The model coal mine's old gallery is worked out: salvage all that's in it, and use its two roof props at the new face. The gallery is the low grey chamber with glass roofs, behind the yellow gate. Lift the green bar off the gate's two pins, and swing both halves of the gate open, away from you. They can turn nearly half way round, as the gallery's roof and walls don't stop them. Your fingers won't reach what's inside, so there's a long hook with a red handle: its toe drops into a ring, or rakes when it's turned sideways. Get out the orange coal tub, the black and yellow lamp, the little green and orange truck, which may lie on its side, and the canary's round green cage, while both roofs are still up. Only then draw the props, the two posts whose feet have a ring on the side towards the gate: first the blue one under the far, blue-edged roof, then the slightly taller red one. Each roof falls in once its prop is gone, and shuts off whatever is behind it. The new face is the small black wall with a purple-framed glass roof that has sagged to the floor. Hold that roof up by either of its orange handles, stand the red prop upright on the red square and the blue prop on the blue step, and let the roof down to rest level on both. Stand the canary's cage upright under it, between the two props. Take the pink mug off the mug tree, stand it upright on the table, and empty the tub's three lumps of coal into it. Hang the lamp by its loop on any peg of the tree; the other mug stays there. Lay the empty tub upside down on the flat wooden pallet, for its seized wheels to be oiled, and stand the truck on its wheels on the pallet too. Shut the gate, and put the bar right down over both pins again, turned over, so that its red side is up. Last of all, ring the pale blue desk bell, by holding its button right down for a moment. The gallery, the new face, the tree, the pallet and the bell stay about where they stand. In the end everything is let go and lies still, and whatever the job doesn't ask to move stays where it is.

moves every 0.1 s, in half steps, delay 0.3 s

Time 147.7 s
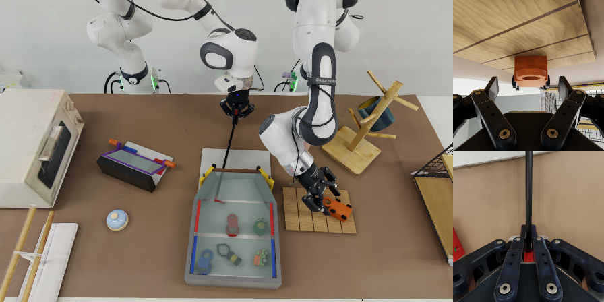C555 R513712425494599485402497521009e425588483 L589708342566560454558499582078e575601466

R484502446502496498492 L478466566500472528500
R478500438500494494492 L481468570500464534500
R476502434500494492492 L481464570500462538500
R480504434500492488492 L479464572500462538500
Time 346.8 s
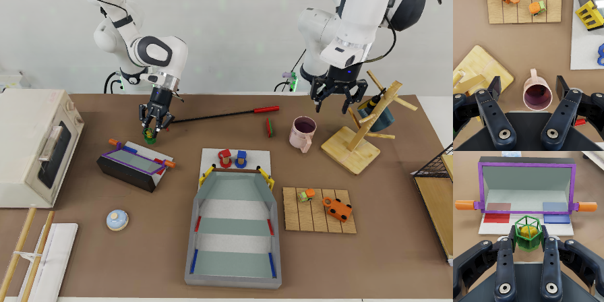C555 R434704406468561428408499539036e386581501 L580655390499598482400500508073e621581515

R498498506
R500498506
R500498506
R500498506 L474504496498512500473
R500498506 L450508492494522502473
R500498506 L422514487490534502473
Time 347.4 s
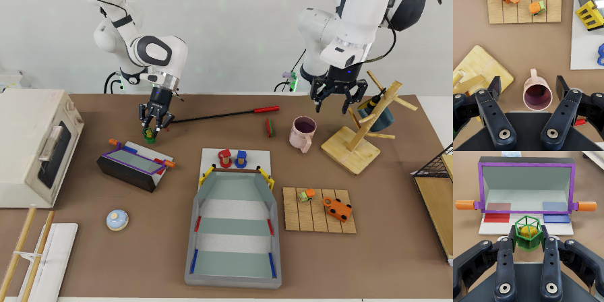C555 R434704407468561428408499539036e386581501 L580655390499598482400500508073e621581515

R500498506 L400518485486542504489
R500498504 L408520491490536506500
L406524495490538506500
L404524495490540508500
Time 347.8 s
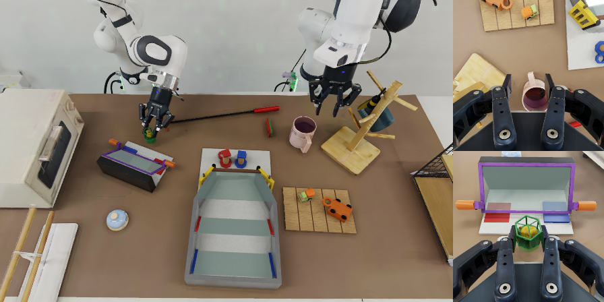C555 R434704407469562428408500539036e385581502 L573655388497598478402502521046e620581513

L416520497490536508500
L410520499490536508500
L406522499488540508500
L416518501490534510500
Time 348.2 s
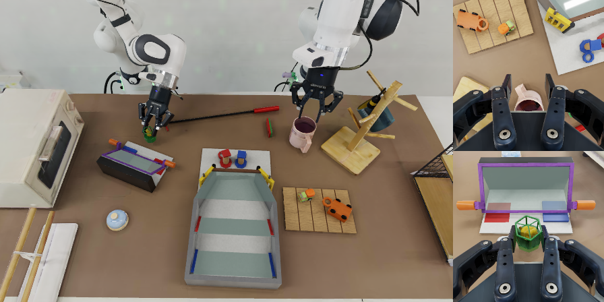C555 R434704407470562428408501539036e383581502 L561658385493596474408503539046e618581510

L412520499490536510500
L408522497490540508500
L418518497490536508500
L414520497490536508500
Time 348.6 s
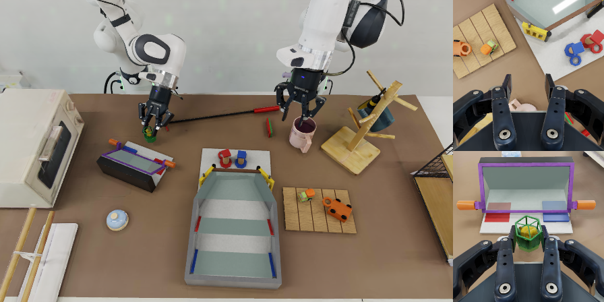C555 R434704407470562428408501539036e383581502 L549660384487595471416505555046e615580507

L408520495490538508500
L420516495490534508500
L414516491490536508500
L408514487488538508500
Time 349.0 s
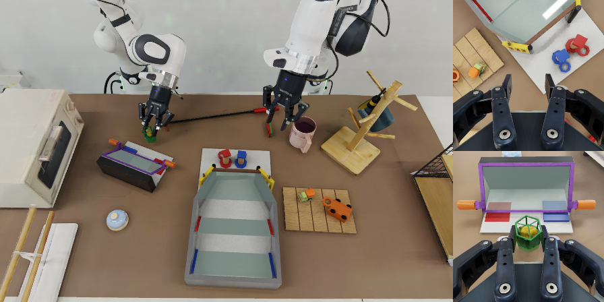C555 R434704407470562428408501539036e383581502 L536663383479593469430507571046e611580503

L418508487490534508500
L412510485488536506500
L406510485488538506500
L416508485488534506500
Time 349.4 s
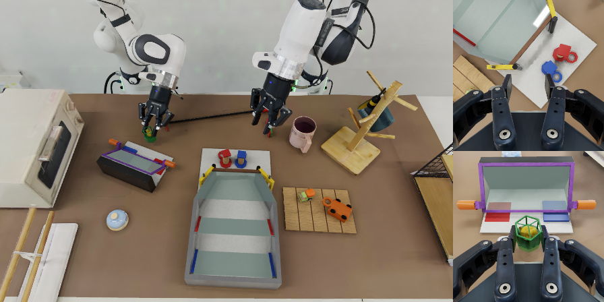C555 R434704407470562428408501539036e383581502 L526665382472591470443510581046e607581499

L412514485488534506500
L408518485486536506500
L420514487488532506500
L416520487488534504500
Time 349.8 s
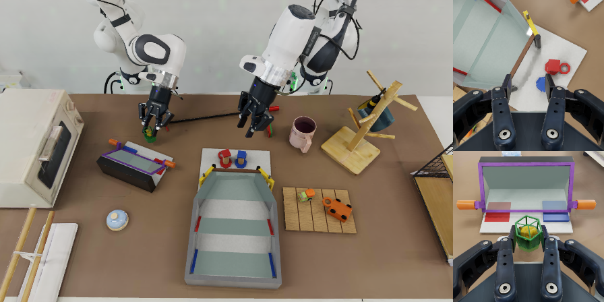C555 R434704408470562428408501539036e383581502 L513668381464589471461514591046e600582495

L412524487486536504500
L418522487488532506500
L414530489486532506500
L410536493486534506500
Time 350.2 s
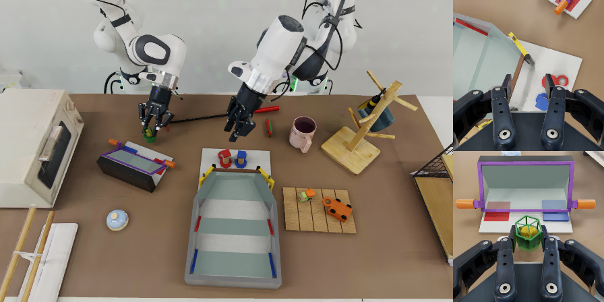C555 R434704408470562428408501539036e384581502 L503672380458587474476517596046e593583491

L416534495486532504500
L416540497486532504500
L416544495486534504500
L420546495486532506500
